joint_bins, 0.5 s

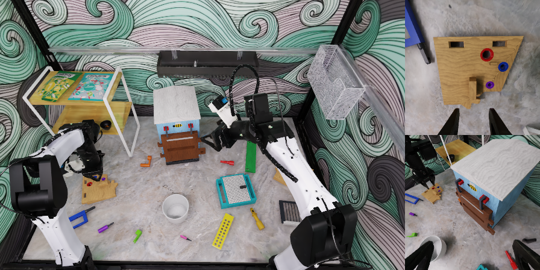R joints 16 90 89 -40 -37 -19, 375 -92 318, 43 74 -52, 82 -56 -12, 92. L joints 7 111 86 -69 -5 -101, 340 356 87, -8 8 -99, 95 30 -5, 35. Camera -124 -68 885, 65 1 -76, 1 -100 0

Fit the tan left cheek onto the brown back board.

128 128 128 128 128 128 255 128 128 127 129 128 128 99
